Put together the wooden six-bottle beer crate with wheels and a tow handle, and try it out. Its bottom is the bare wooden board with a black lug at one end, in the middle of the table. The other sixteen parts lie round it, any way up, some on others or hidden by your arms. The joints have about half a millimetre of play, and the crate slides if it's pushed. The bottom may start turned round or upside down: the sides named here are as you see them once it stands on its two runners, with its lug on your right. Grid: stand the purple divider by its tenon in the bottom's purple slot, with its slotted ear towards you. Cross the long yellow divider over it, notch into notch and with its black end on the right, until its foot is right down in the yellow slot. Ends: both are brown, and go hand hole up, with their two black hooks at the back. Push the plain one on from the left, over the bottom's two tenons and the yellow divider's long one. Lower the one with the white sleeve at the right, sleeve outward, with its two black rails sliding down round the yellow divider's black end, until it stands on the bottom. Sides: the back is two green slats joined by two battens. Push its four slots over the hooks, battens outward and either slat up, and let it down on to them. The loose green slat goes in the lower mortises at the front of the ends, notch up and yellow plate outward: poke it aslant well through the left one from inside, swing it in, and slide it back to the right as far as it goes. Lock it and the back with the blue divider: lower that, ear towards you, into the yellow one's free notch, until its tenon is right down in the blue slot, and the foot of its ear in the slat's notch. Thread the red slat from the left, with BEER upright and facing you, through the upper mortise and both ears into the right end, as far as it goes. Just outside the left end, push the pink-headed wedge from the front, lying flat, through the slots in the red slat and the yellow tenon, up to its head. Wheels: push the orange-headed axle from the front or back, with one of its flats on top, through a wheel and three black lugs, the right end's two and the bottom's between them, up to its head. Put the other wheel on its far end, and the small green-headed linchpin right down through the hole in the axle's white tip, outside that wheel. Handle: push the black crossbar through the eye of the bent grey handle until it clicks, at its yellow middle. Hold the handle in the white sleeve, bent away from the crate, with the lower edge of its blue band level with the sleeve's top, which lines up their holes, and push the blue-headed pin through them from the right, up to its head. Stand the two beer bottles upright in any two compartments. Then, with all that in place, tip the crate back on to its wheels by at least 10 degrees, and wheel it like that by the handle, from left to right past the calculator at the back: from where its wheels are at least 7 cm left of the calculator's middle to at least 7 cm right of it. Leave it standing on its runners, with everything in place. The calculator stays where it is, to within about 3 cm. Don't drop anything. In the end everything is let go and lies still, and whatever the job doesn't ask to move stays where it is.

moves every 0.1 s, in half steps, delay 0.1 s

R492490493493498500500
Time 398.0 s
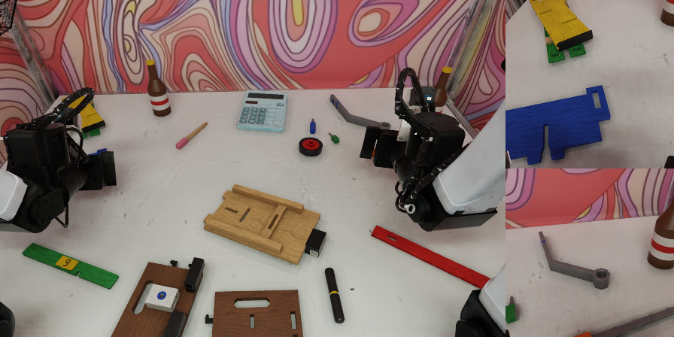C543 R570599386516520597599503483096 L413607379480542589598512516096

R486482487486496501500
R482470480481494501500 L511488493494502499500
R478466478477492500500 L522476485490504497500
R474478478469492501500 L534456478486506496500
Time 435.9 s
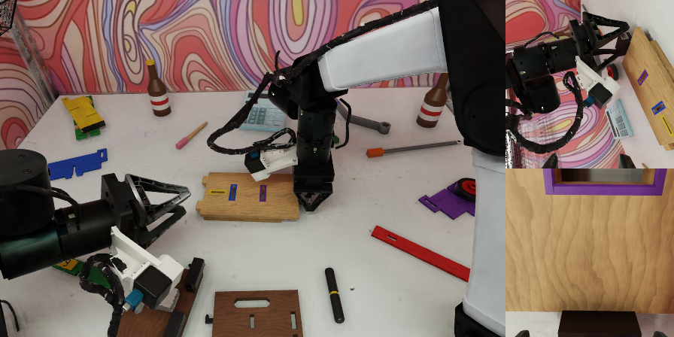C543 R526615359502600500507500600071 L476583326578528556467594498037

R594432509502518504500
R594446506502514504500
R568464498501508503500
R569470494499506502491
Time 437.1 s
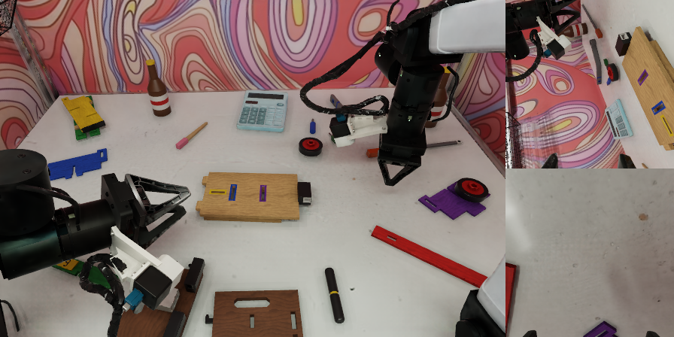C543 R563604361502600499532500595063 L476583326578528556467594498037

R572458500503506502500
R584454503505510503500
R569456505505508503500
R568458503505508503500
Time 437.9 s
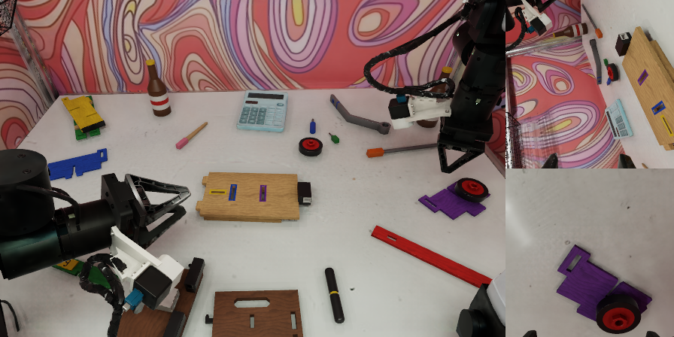C543 R587597362503600501544498590063 L476583326578528556467594498037

R555478497498506503500
R556476500498506503500
R554476499499506502500
R543478497501504503500
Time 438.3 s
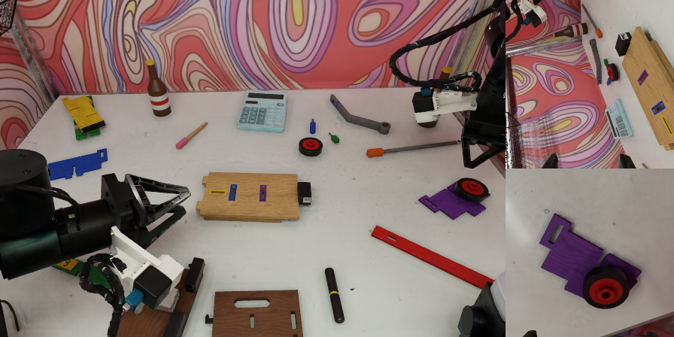C543 R596596362503600500548498588063 L476583326578528556467594498037

R527482497
R525482496501502503500
R524484498
R526482499501504503500
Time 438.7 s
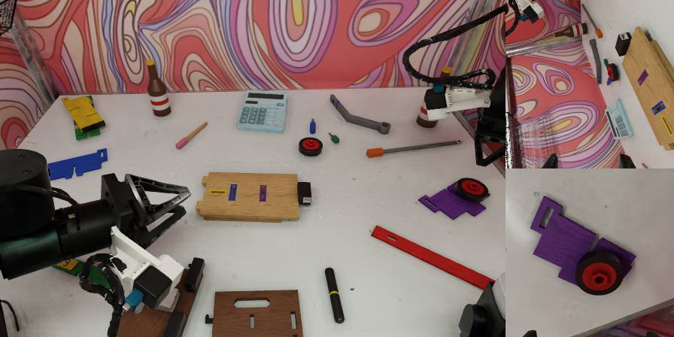C543 R600595362503600500549498587063 L476583326578528556467594498037

R526482499
R525482501
R526484499501504503500
R522484499
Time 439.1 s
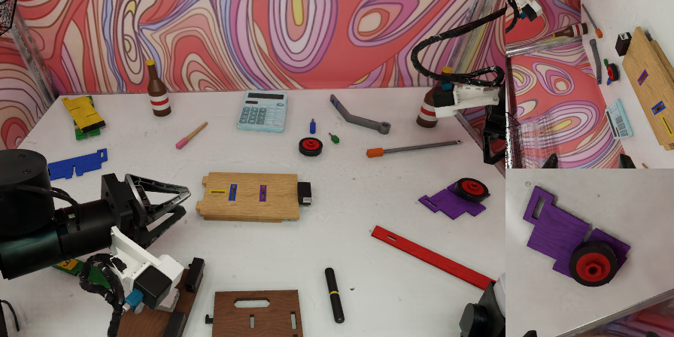C543 R603594362503600500551498586063 L476583326578528556467594498037

R515486497
R510486499
R508486498
R508486498
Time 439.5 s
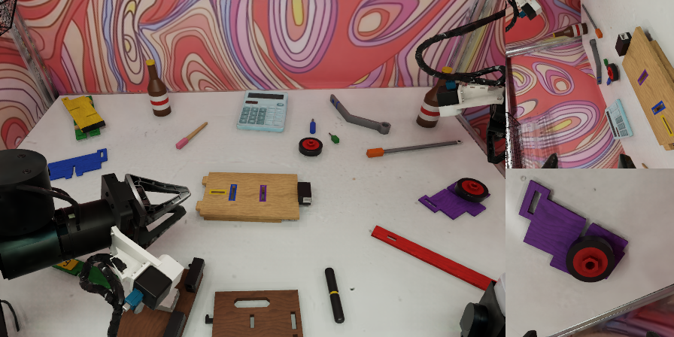C543 R604594362503600500551499586063 L476583326578528556467594498037

R508486498
R505490499
R501494498
hold
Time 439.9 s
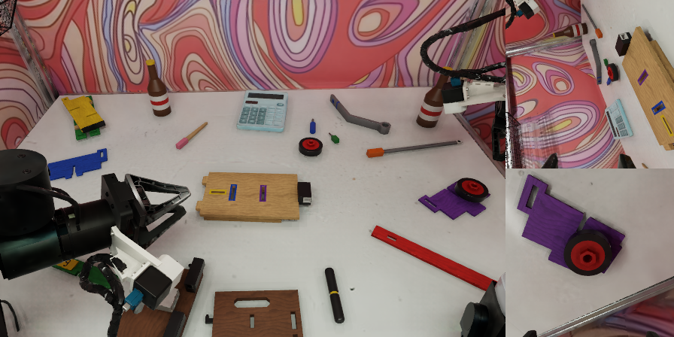C543 R606592362503600500552498585063 L476583326578528556467594498037

hold
hold
hold
hold
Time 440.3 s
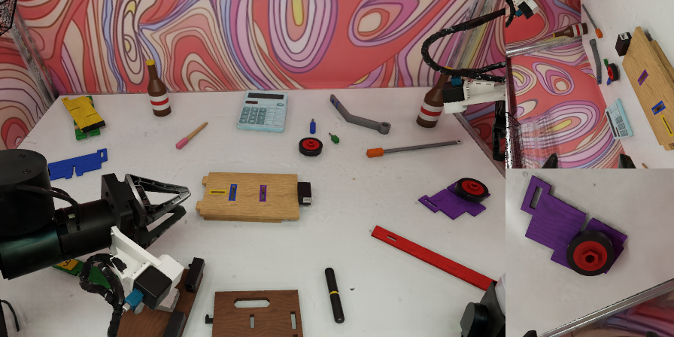C543 R605592362502600500552499586063 L476583326578528556467594498037

hold
R499524502
R499548502501500503500
R499578502
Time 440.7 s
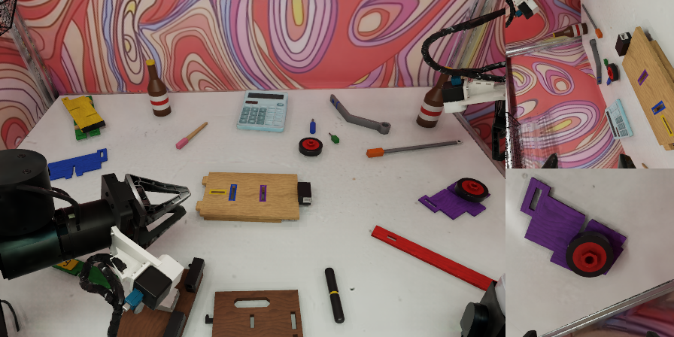C543 R605593362501600500552499586063 L476583326578528556467594498037

R499594502
R500580507
R503568511
R505558515505500499500
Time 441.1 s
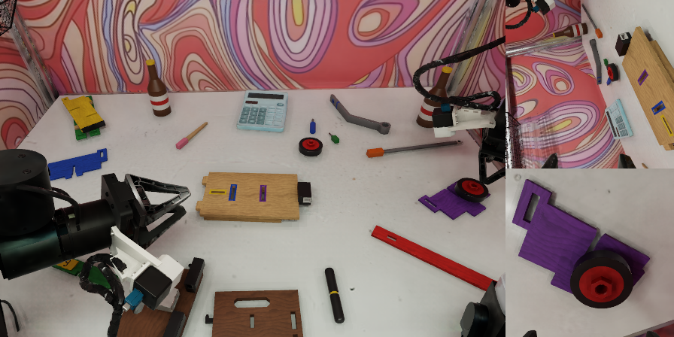C543 R604605360499600497552503585063 L476583326578528556467594498037

R503542511
R502544508
R500542504
R500536500
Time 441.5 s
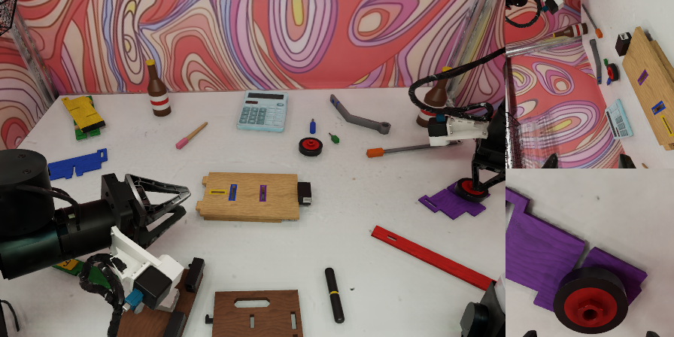C543 R605611362500600499552501586063 L476583326578528556467594498037

R498534499
R498532499
R498532499
R498532496
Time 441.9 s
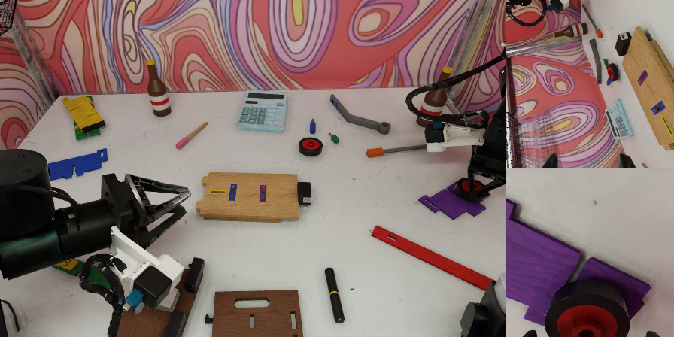C543 R605615362500600500552500586063 L476583326578528556467594498037

R498528496
R496526495
R495528497
R495528497
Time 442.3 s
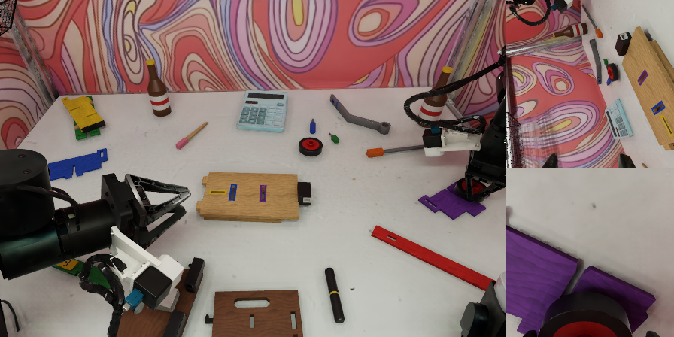C543 R605618363500600500552500586063 L476583326578528556467594498037

R493524496
R494518494
R494512494
R494512494
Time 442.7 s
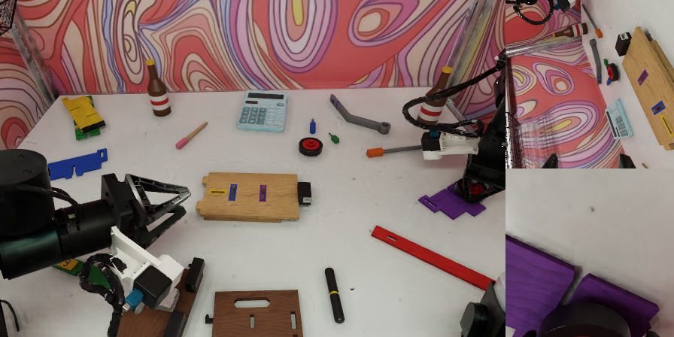C543 R605620363500600500552500586063 L476583326578528556467594498037

R494512494
R494510494
R494508494
R497504498
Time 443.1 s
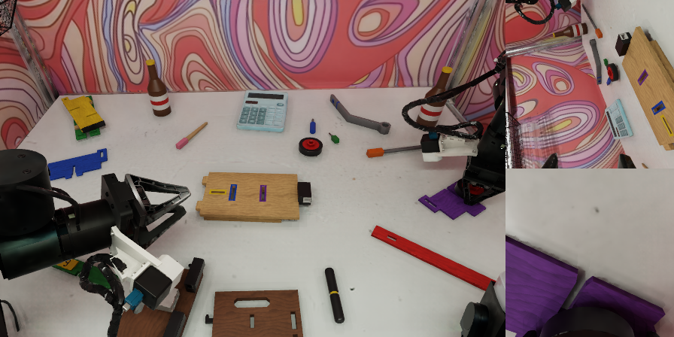C543 R605621362500600500552500586063 L476583326578528556467594498037

hold
hold
hold
R500500500500500500460
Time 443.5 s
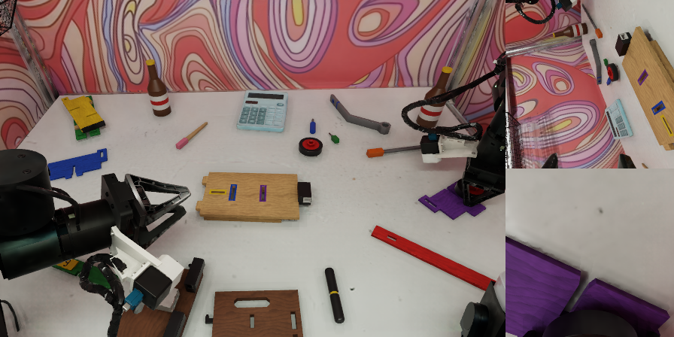C543 R605621362500600500552501586063 L476583326578528556467594498037

R498500499500500500460
R498500499500500500460
R498500499500500500460
R498500499500500500460
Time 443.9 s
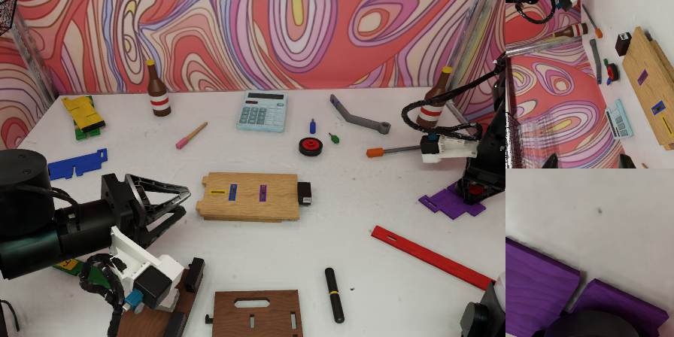C543 R605621362500600500552500586053 L476583326578528556467594498037

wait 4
R500474500
R500448500
R473442491500498500490
R446438485503496499490
R430442480504494498490
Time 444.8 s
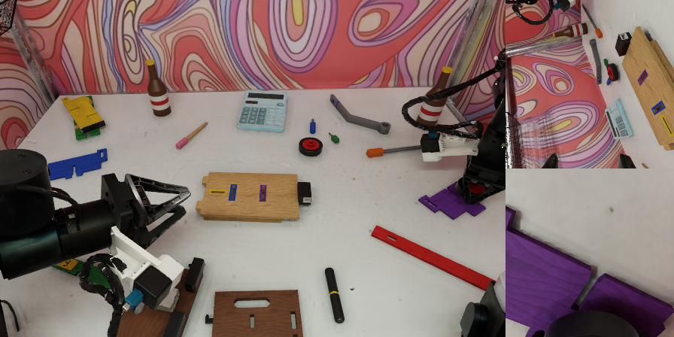C543 R603618361499600498551502586053 L476583326578528556467594498037

R419460472503492499490
R421476468500494500490
R421486468500496500490
R446484482
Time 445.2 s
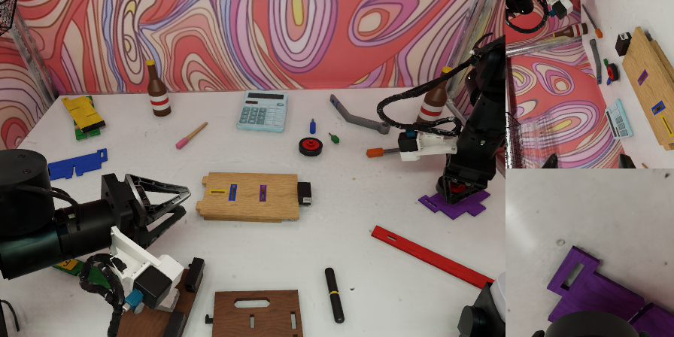C543 R589614356499600498546502589054 L476583326578528556467594498037

R445484487505500499490
R441484486505498499490
R424486479505496499490
R446484489506498497490
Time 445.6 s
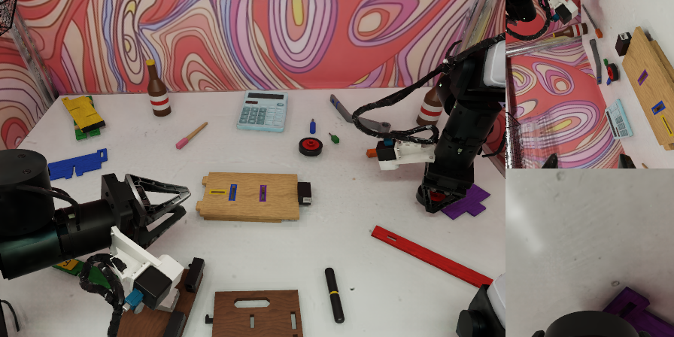C543 R578615352499600496543504590054 L476583326578528556467594498037

R448484490508500498490
R441484491508500498490
R427486483507498500490
R445486491507498500490
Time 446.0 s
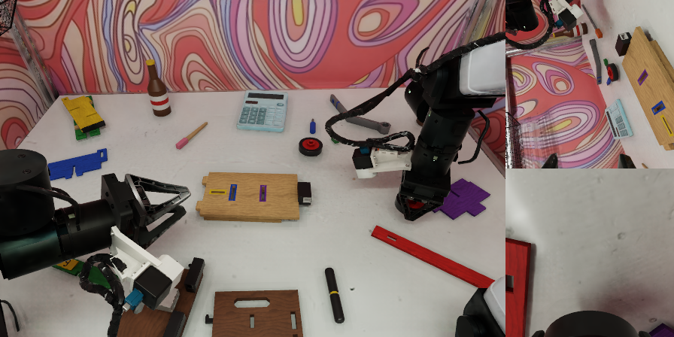C543 R567615348499600496539503592054 L476583326578528556467594498037

R447486492507502500490
R439488490507500500490
R421488484507498500490
R443486490507500500490
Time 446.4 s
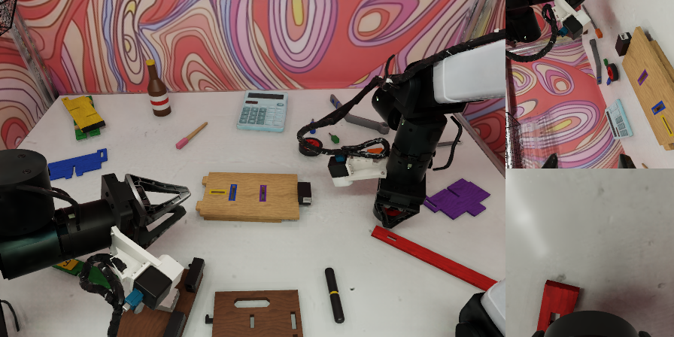C543 R557615344500600496535504594054 L476583326578528556467594498037

R445486491507502500490
R439486490507502500490
R421488484507498500490
R442486492509500501490
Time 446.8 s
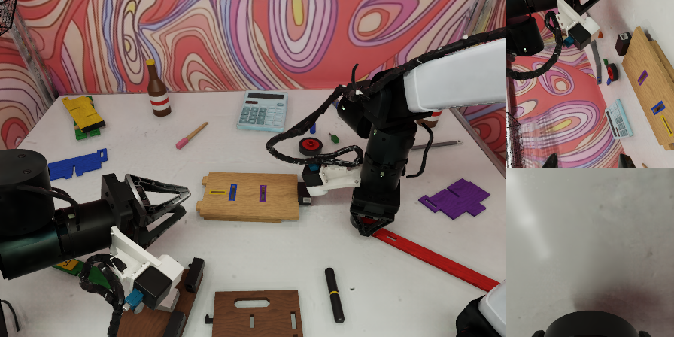C543 R546615340500600496531503595054 L476583326578528556467594498037

R446488494509502501490
R439488494508502502490
R419488488506498501490
R438488496506500501490
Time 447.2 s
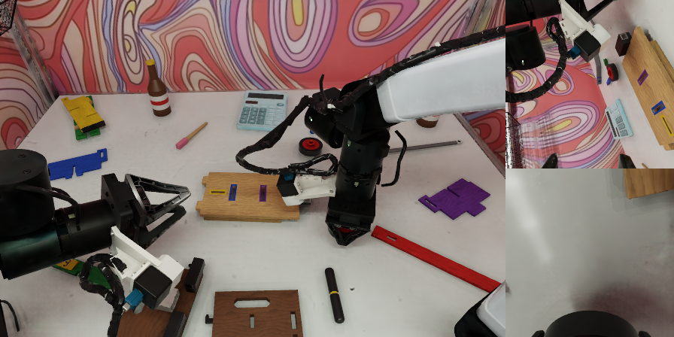C543 R536615336501600497528503596054 L476583326578528556467594498037

R434488501506502501490
R428486500508502502490
R411486494508498502490
R430486501508500502490
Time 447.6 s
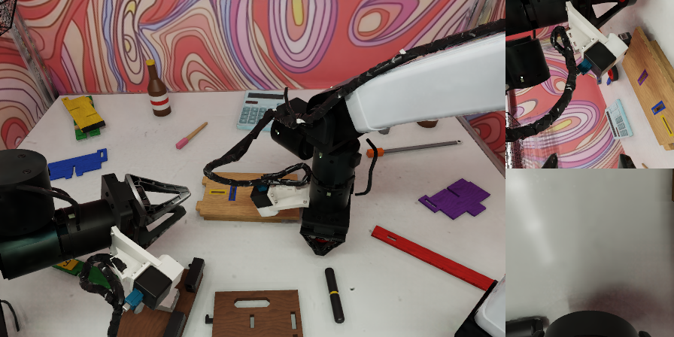C543 R526616332501600497525503597054 L476583326578528556467594498037

R432488502507502504490 L493494505499496497500
R427488499507500504490 L483488509500492496500
R409486493507498504490 L478482515500490493500
R425486498507498504490 L481482512500490493500
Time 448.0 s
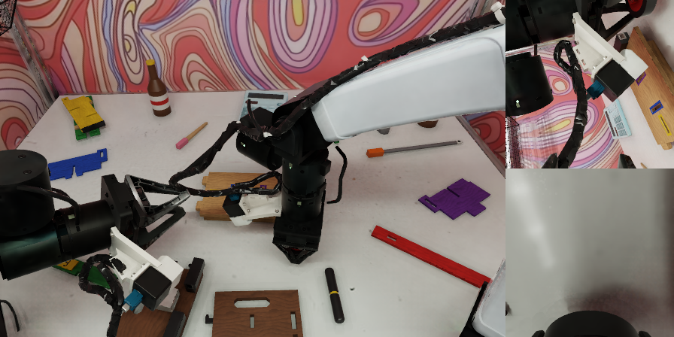C543 R515616329502600497522502598054 L475583326577528557467594498037

R431490499507500504490 L466472522499484490500
R437496498505500503490 L457464526499480486500
R436498499505500503490 L453458528500478484500
R451506504505500503490 L462454522500482484500
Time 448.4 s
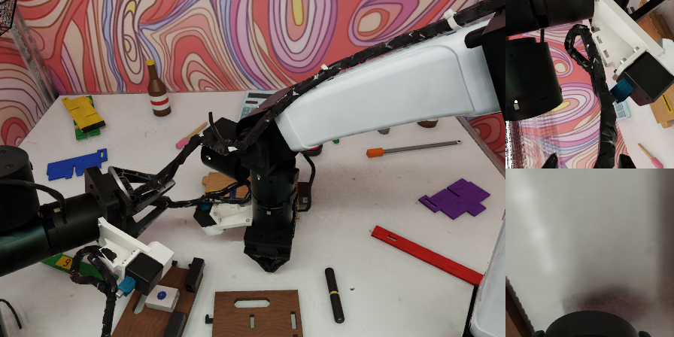C543 R505617326502600498519502598054 L469580330572525565471596496037

R470508512507502504490 L470458515499488486500
R481510517506504506490 L474462513498488487500
R484510516506502506490 L478464510499492486500
R488514512505502503490 L484466507501494487500
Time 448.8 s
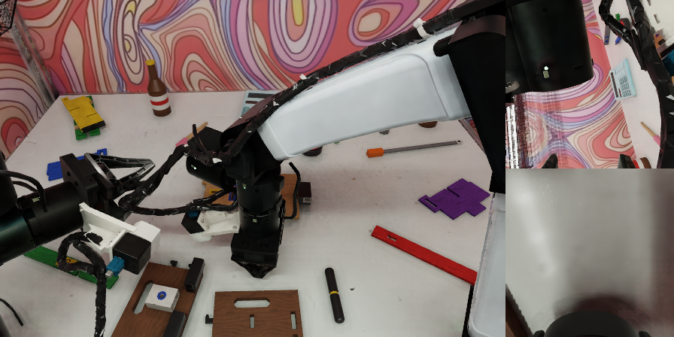C543 R502619325501600498519502598054 L464576333567521571476597494037

R491510511 L490470506502496489500
R491508511 L494468503502498489500
R491506511 L491466504502498489500
R492508509 L488464505502496489500
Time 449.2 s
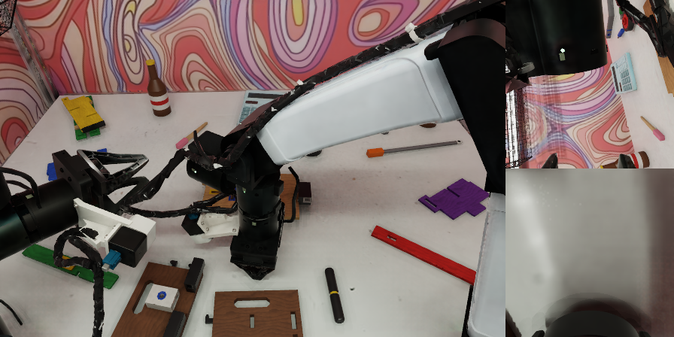C543 R501621326501600499519501598054 L462575335565520573479597493037

R495510509 L488462505503496488500
R494508510 L492468502502498489500
R492504509 L495472501502498492500
R492502509 L498474499502500492500
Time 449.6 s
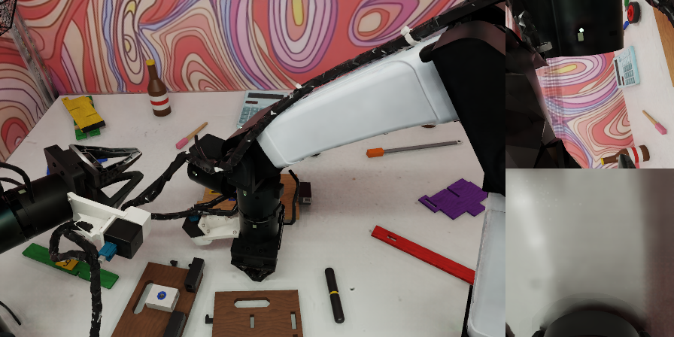C543 R501622325501600499520501598054 L460573336563518575481598492037

R492502509 L499474497502502492500
R492502509 L499472497504502493500
R492502509 L501474498504502493500
R492502509 L501478498503500495500
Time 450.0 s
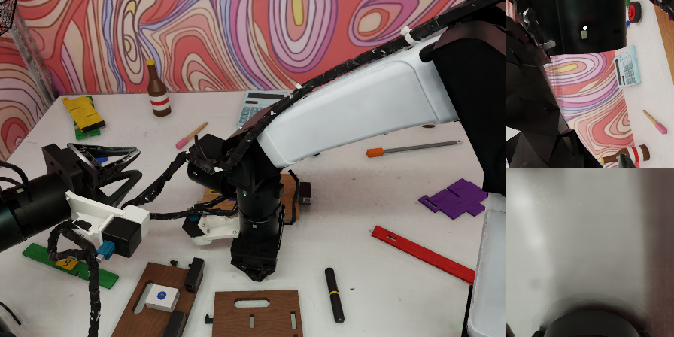C543 R501622325501600499520501598054 L460572336564517575482598493037

R492502509 L501486498
R495502509 L500492500
R495502509
R494502506
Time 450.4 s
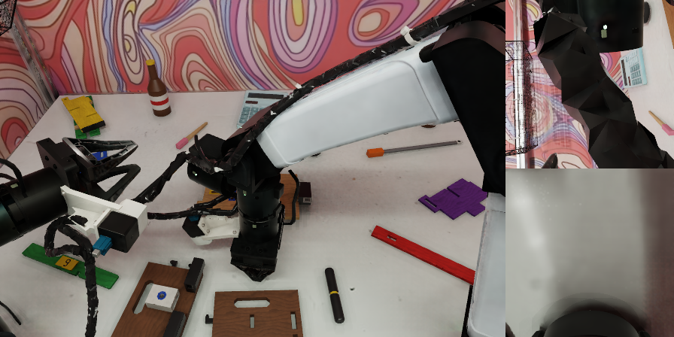C543 R501622325501600499520501598054 L460570335564516575484598493037

R494502506
R495502504
R495502504
R498502503
R496500502
R498502503
R498502503
R498502503
R498502503
hold
R496502502
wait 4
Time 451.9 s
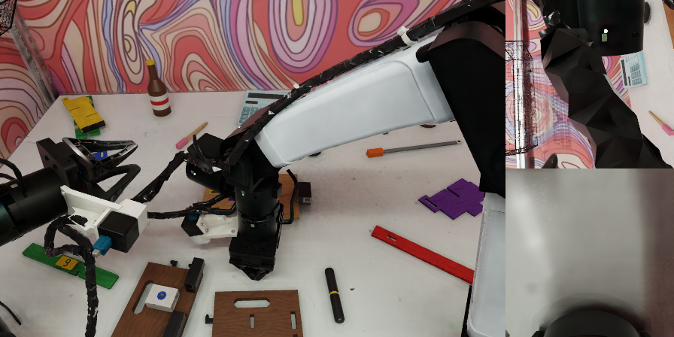C543 R501622326501600499520501598054 L460570335564516575484598493037

R499500502500498500518
R499500502500498500518
R499500502500500500516
R505500499
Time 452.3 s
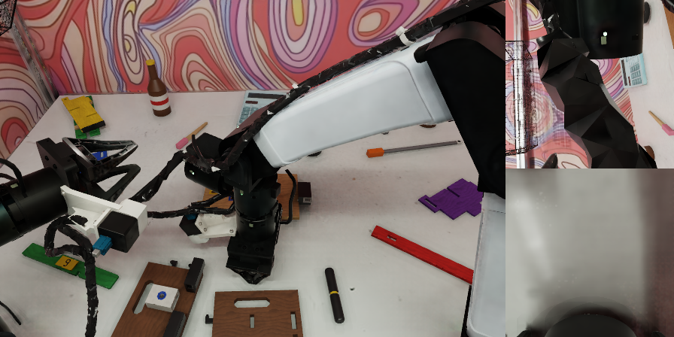C543 R500622326500600500520500598070 L460570335564516575484598493037

R505502499
R505500499
R505478499 L510500499489496498483
R505456499 L517502498480494498483
R512432503500506500500 L526500499466486494490
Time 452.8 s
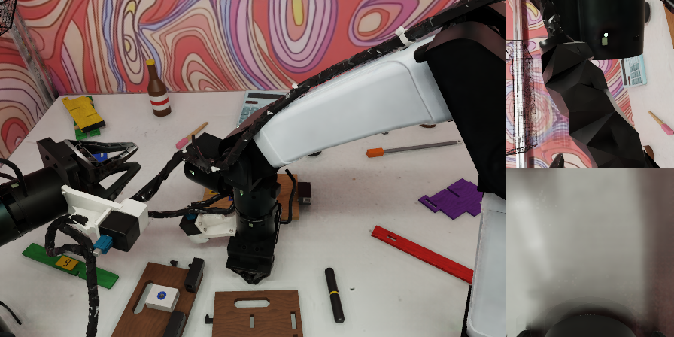C543 R500622326500600500520500598070 L461570335564516575484598492026

R520412505500510500500 L521506503457478494500
R548420509498524499500 L520512505451472492500
R570428515500538500500 L515516506448468493500
R584442519500550500507 L512518507448466493500
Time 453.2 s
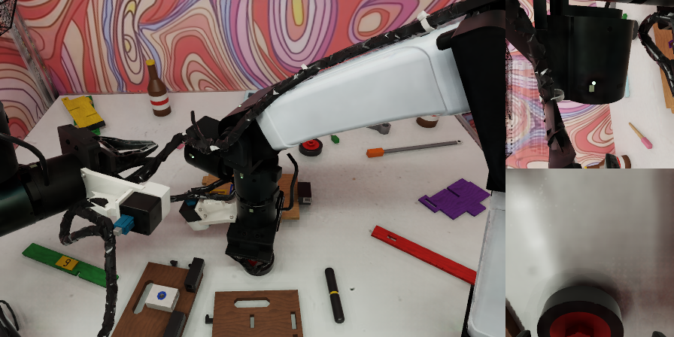C543 R502615329500600500525500597070 L468567334562528573488596473021

R591456514498554499507 L511518504448468493500
R593464510497554498500 L511518502448468493500
R591466511497554498500 L513520498446470494500
R586464511498554499500 L515522495446470494500
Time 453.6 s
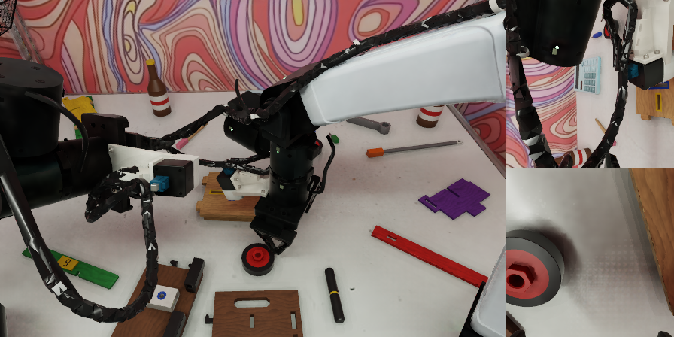C543 R514611334500600500549500587077 L473567335554544572496586450021

R585464510500554500500 L514520492446472494500
R586464508498554499500 L513522489446472494500
R586464508498554499500 L514522487445474496500
R586466508498554499500 L516524484445476496500
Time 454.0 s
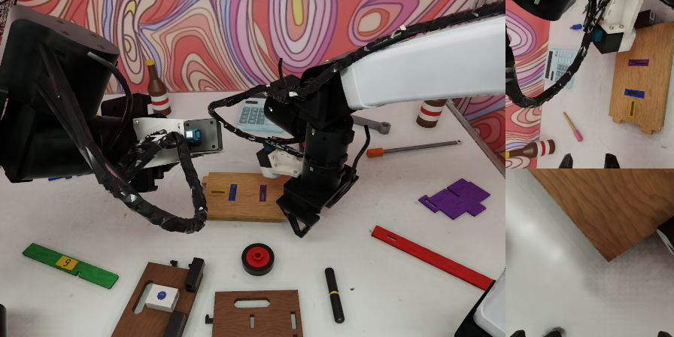C543 R525609339500600500571501571077 L478566337547558566508572431021

R585468505498554499500 L517524482445476496500
R583468504498554499500 L518526481442478496500
R583466504500554500500 L517524480442478496500
R583466504500552500500 L519524476442478496500
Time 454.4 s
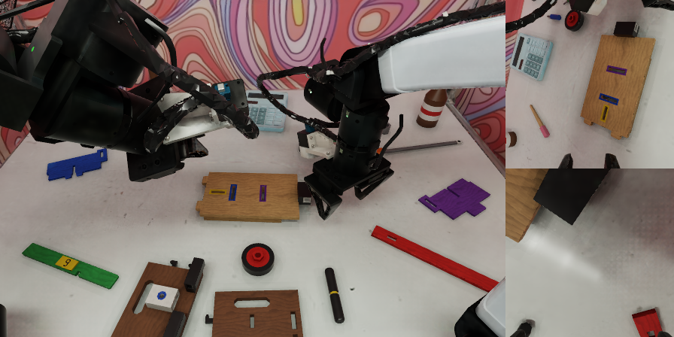C543 R538607344499600499587501548077 L484566337543570556520553418021

R581466503500552500500 L515524479442478496500
R579466504498552499500 L515524479442478496500
R578464506498552499500 L515522479441478498500
R575460511500552500500 L517520475439478497500
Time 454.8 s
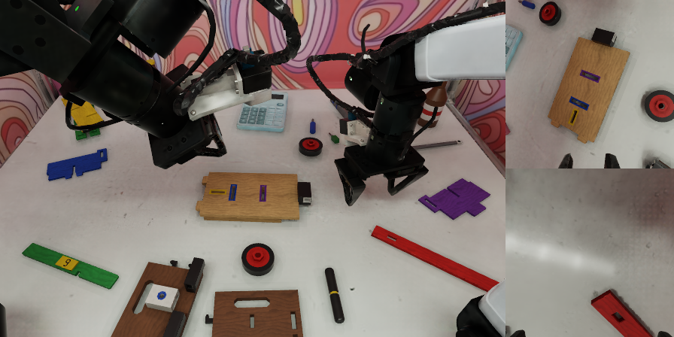C543 R550606347500600498597501523077 L489566336542580542531531410021

R574460515502552501500 L517520475439478497500
R573462514502552501500 L514520471439478497500
R572466512500552500500 L514520471438480499500
R570468511497552501500 L517518471438480499500
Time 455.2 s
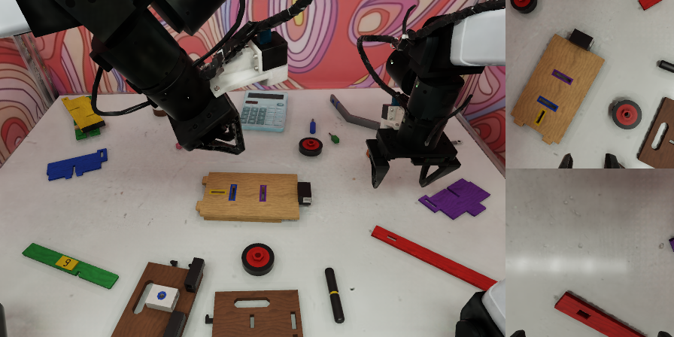C543 R563603352499600500600501496077 L495565336543586527542507409021

R569468512497554501500 L517516471438480499500
R571468513497554501500 L515516470438480499500
R570466511497554501500 L515516470438480499500
R568466510499554502500 L518514469438480496500
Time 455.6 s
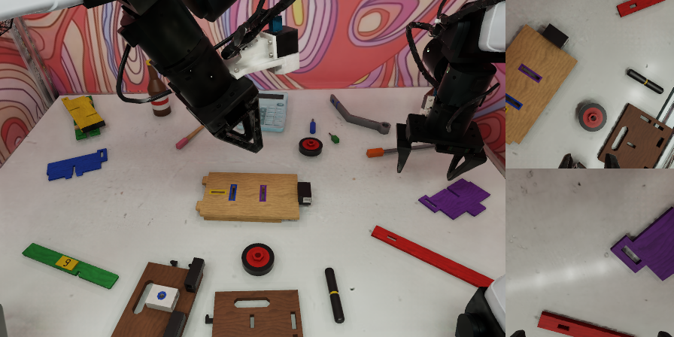C543 R575601357499600500595501470077 L500565336545589510550483415021

R568466510500554500500 L518512469437480498500
R567466509499554502500 L520510470437480498500
R566466510497554501500 L522508471437480498500
R566466510497554501500 L520508470437480498500
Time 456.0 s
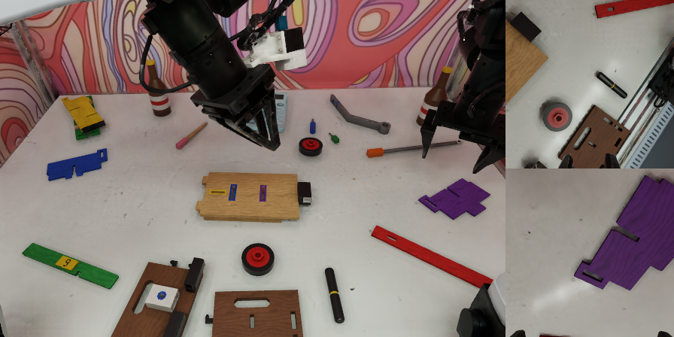C543 R587599362499600501584501446077 L505565336550586493557461428021

R559466506497550501500 L518508469441482498500
R543470497497540501500 L510506471450486499500
R534470494497534501500 L509504473456488500500
R527472493496530502500 L507504476461490500500
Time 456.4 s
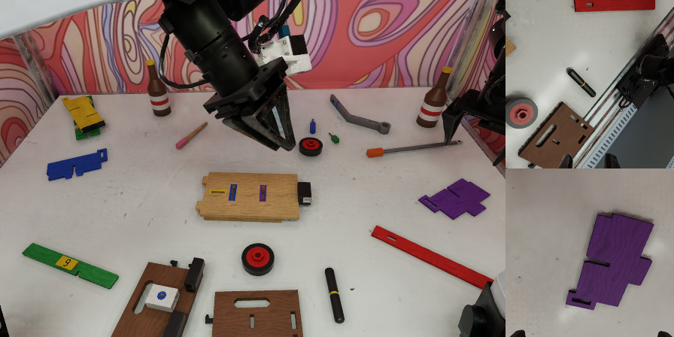C543 R597597366499600501570501428077 L510565334554582480561445443021

R526472495497528501500 L507504481462490501500
R524472491497526501500 L504508481464492502500
R518474489497522501500 L500508484468494502500
R515472490499518502500 L500508484470494503500
